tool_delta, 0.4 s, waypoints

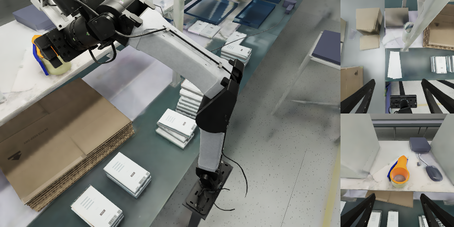R -262 308 466, -71 53 47, 55 0 83, 93. L -468 412 -116, -40 87 30, 58 -1 81, 94. Camera 834, 1 77 63, 100 -1 0

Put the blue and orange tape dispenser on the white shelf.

R488502474498497500501 L500500500500500500501
